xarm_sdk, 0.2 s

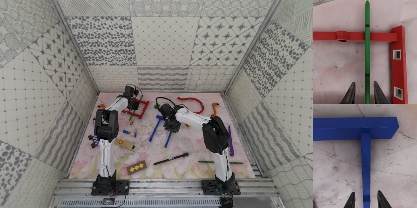R 334 -53 44, 11 -4 -99, -39 -92 0, 34. L 543 220 54, 48 -14 -87, -31 -95 -2, 28. Camera -118 57 881, 64 -1 -77, 0 -100 0
right.set_servo_cartesian([334.4, -53.4, 44.0, -179.9, -6.8, -22.9])
right.set_gripper_position(313)
left.set_servo_cartesian([542.5, 219.8, 54.4, -179.0, -29.8, -18.6])
left.set_gripper_position(262)

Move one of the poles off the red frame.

right.set_servo_cartesian([334.9, -53.3, 29.5, -179.9, -6.4, -22.4])
right.set_gripper_position(256)
left.set_servo_cartesian([547.4, 213.8, 46.2, -179.3, -30.3, -18.4])
left.set_gripper_position(229)
